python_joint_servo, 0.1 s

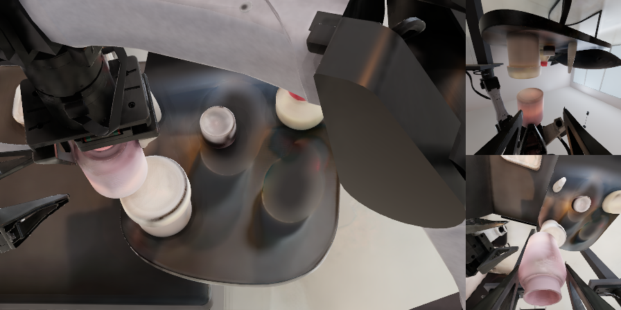R joints 47 120 106 -76 1 51, 280 66 798, 1 1 -100, -8 -100 -1, 62. L joints 16 128 62 -62 78 -52, 303 141 730, 13 -98 -18, 99 13 -2, 58. Camera -5 9 1328, 40 -9 -91, -32 -95 -5
right.servo_j([0.814, 2.091, 1.855, -1.328, 0.009, 0.897])
right.gripper.move(0.062)
left.servo_j([0.271, 2.242, 1.083, -1.082, 1.360, -0.905])
left.gripper.move(0.058)

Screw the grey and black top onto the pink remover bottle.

right.servo_j([0.839, 2.151, 1.862, -1.306, 0.010, 0.916])
right.gripper.move(0.059)
left.gripper.move(0.059)
